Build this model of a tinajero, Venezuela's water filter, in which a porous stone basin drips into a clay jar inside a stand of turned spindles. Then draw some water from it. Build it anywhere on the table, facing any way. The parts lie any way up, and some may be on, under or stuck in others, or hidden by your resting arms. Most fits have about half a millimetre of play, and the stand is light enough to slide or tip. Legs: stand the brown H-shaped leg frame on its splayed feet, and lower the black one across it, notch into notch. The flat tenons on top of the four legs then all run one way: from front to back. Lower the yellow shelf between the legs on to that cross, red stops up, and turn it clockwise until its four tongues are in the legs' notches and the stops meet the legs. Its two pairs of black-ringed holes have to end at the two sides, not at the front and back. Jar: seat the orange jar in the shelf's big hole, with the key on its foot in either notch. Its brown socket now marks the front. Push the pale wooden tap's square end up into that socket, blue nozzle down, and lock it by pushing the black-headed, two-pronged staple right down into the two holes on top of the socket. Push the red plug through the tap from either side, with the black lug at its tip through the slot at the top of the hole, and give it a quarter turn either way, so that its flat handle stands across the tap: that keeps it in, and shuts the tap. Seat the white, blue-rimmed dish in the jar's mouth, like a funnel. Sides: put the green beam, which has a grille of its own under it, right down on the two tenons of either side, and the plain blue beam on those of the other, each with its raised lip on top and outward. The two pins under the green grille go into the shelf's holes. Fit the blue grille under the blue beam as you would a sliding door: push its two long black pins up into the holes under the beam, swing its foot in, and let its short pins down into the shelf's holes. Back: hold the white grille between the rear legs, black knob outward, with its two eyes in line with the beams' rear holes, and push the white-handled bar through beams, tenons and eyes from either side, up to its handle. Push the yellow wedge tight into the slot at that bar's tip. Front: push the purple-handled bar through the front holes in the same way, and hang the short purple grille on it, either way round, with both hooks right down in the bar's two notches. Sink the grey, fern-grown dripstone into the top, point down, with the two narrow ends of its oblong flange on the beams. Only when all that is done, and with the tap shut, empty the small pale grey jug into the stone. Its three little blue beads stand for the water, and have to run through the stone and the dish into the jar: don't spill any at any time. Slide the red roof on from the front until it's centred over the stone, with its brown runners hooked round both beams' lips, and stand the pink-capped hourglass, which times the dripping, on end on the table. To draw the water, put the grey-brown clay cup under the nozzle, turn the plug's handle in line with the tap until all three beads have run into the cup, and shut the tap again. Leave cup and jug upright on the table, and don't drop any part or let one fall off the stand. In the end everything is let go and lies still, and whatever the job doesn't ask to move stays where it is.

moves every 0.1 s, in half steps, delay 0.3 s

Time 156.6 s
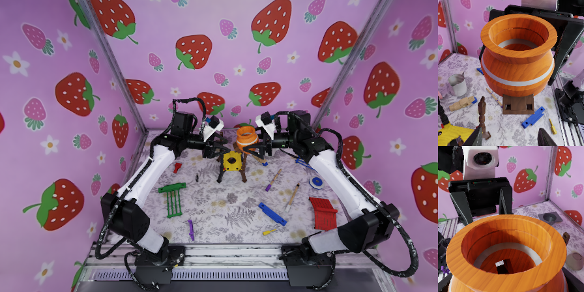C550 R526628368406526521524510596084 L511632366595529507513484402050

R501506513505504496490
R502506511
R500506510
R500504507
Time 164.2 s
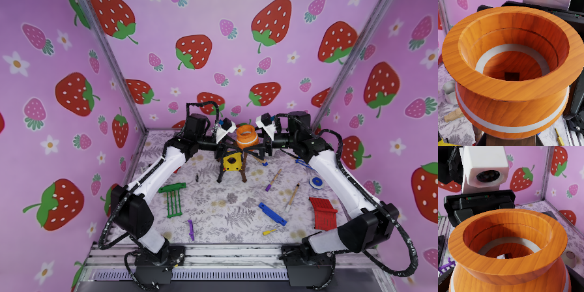C550 R530629370407527524527508596094 L522636367596528508512486402032

R565464459506494502500
R551470458504492501500
R530492473501494498460 L483492503
R516514492498500496460 L470486507502500501490
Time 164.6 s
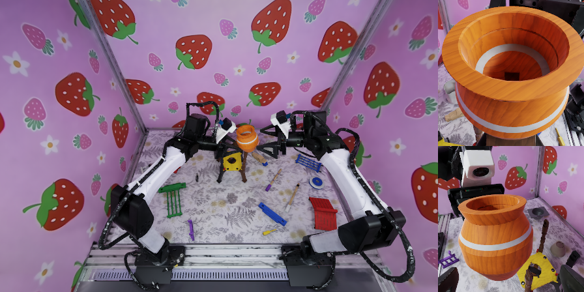C550 R542625369408527527530507595094 L522636368595529508513486402032

R511542516493506492475 L442484512506502502490
R514558535491512488495 L420480518512504504490
R512556534490510490500 L437478511512504501490
R517566545489514487500 L438488504513508499490
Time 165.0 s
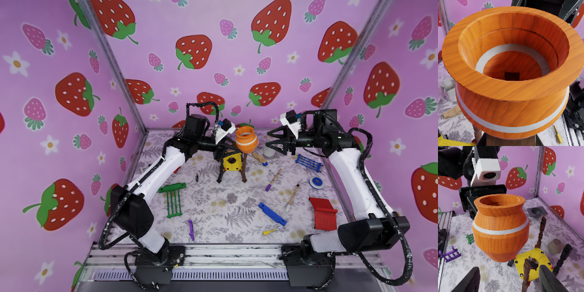C550 R546624367408528526529506596053 L519637368595531508513485402032

R520570547492516484500 L434504501513512499490
R522576551493518482500 L425506504514512501490
R524584555491520481500 L416512513517510500490
R527588557491522481500 L421522516517510497490
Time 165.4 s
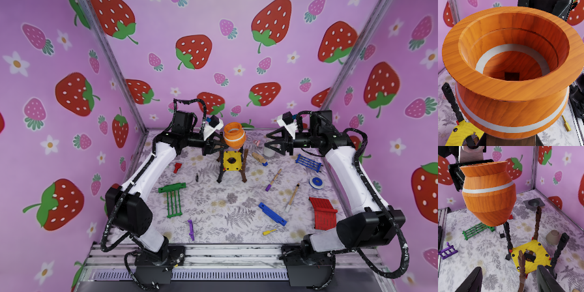C550 R547631372410534529534510594050 L508636371594532510513492401032

R529588559493522480500 L425536517512512497490
R524564542495518484500 L452534512505512496490
R525564541495518484500 L455540514504510495490
R528570540495518484500 L454542516505510494490
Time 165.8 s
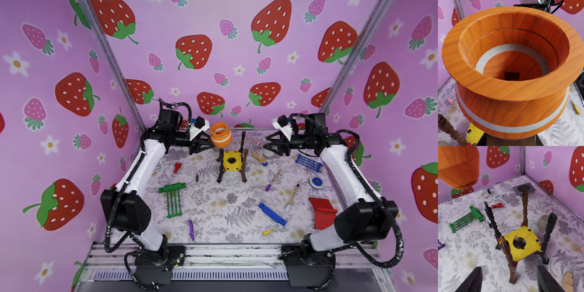C550 R550643379416543534542511590050 L493637374594532514513505401032

R531586545490520483500 L443548523506508492490
R534598548487522481500 L442564532502506494490
R536598546487522481500 L449572532498504496490
R535592543490524480500 L460574528496506495490
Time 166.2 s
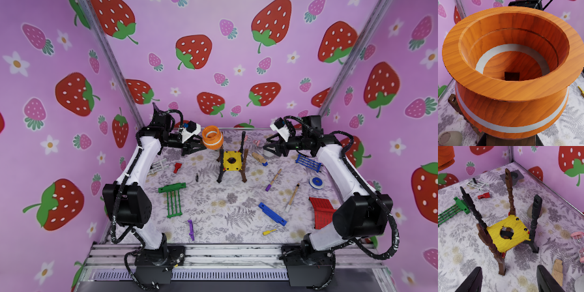C550 R553652384422550538549510587050 L485643378593533514511512401032

R529566531493518485500 L477548515495506494490
R530566530493518485500 L483552517491506496490
R533572529493518482500 L487560518487504498490
R538590533490522480500 L487578525484504501490
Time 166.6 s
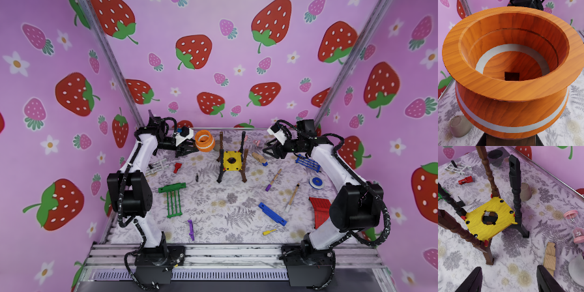C550 R556665390430559541557511582050 L477655383592536514509515402032

R532574524491518486500 L487568518483500500490
R531576523492518484500 L494576518479502505490
R533576522493518482500 L503580517478502506490
R537588524491520481500 L507592520476502509490
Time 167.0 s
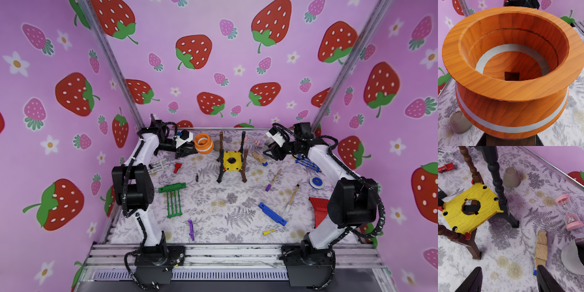C550 R560675393438566543563509577050 L476663386592538512506516401032

R536600522488520479500 L512596521473502510490
R536602519488520479500 L521588518474502511490
R533590519493518480500 L522574514474502511490
R525562513495514486500 L516550509478500506490
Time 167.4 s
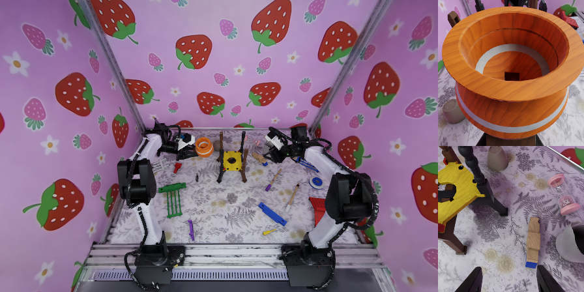C550 R564685396446572544568507573050 L476674390590543509504512401032

R521552513497512488500 L511536508478498503490
R517548510498512489500 L512528507479496502490
R517552507497512490500 L515528506477496501490
R516554505494510491500 L518528503477498501490
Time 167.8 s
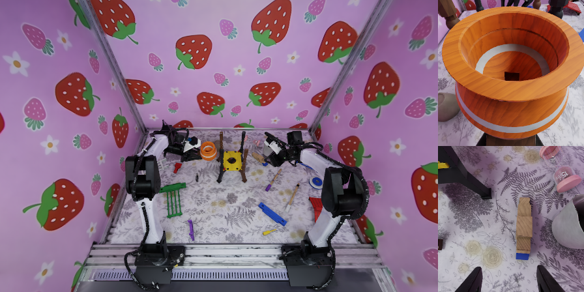C550 R567695398455577544573504568050 L479681392587549506501510400032

R512544504496508492500 L513528502477498501490
R509538504498508493500 L506526499478496499490
R505534504496506495500 L502524497480496497490
R502534501496506495500 L502522494480496497490
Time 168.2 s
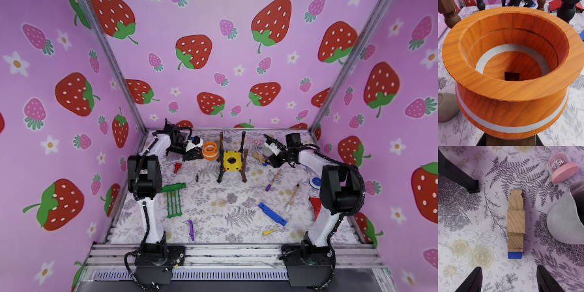C550 R569701399459580545576502565050 L481682393586551505501509400032

R500536500495504496500 L502522491480498497490
R499534502498504496500 L502522491480498497490
R500528500 L502522491480498497490
R500524497 L502518494482498497490
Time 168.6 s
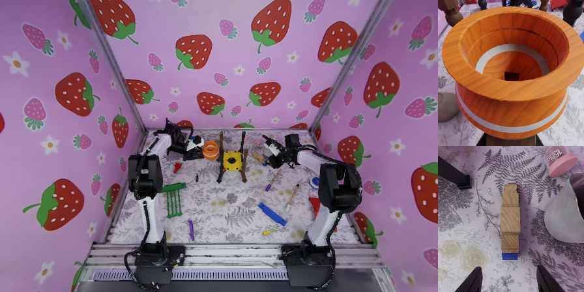C550 R570704400462581545577501564050 L481682394586551506502508400032

R499520494 L502510494485498497490
R499520494 L502500494492500497490
R500520493 L502492497
R499518494 L501492498
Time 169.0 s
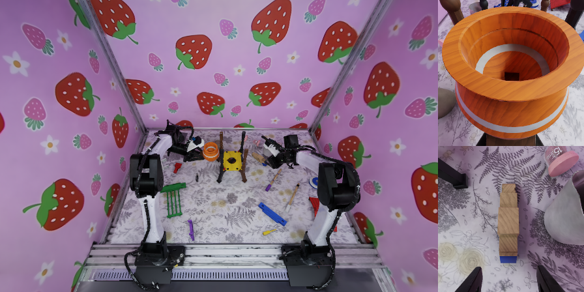C550 R570705401462580546577500564050 L481686393586552503503501400032

R500510497 L503494500
hold
hold
hold
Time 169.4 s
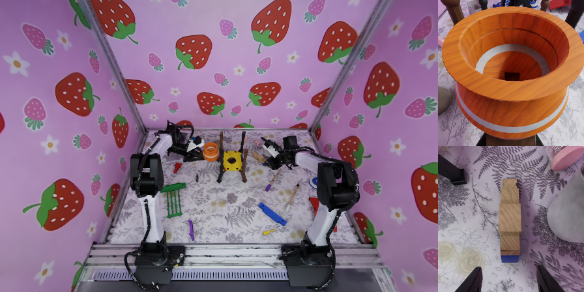C550 R570707400463582545578500563050 L481685393586552502503499400032

hold
hold
hold
hold
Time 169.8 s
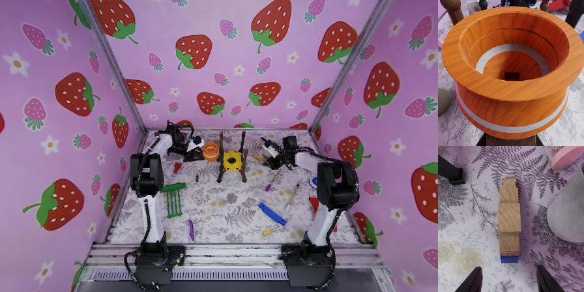C550 R570707400463581545578500563050 L482685393586551502503499400032

L512500501
L525500503503504502490
L535500503
L542500504
L541502505
L537502507
